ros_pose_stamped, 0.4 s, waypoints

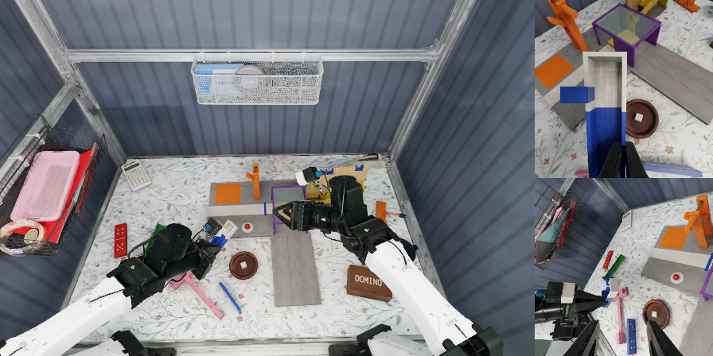R 288 -85 296, 44 80 -41, 47 -60 -65, 40. L 242 96 181, 56 -51 -65, -72 -69 -7, 3. Camera -113 -45 925, 63 0 -78, -2 -100 -1
right_pose: {position: {x: 0.2880, y: -0.0852, z: 0.2959}, orientation: {x: -0.833, y: -0.113, z: -0.322, w: 0.435}}
right_gripper: {position: 0.0405}
left_pose: {position: {x: 0.2424, y: 0.0961, z: 0.1814}, orientation: {x: 0.829, y: -0.371, z: 0.397, w: 0.133}}
left_gripper: {position: 0.0031}

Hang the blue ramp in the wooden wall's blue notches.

right_pose: {position: {x: 0.2878, y: -0.0851, z: 0.2952}, orientation: {x: -0.833, y: -0.113, z: -0.322, w: 0.435}}
right_gripper: {position: 0.0404}
left_pose: {position: {x: 0.2643, y: 0.0390, z: 0.2289}, orientation: {x: 0.783, y: -0.343, z: 0.477, w: 0.203}}
left_gripper: {position: 0.0000}
